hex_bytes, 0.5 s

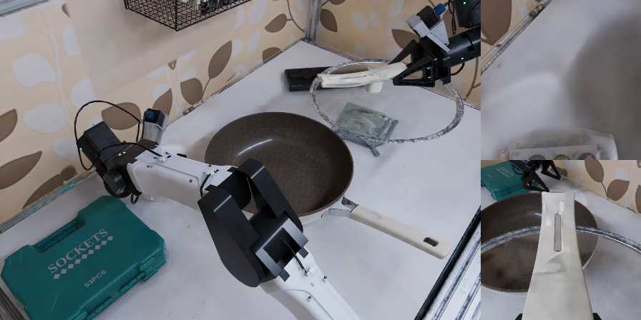R 313 451 702, -92 36 -13, -13 3 99, 39. L -165 600 608, 21 54 82, 97 2 -26, 94. Camera 673, 0 70 71, 100 0 0

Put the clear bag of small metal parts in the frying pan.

800800800800800800FFF7388048E48097F67F7014
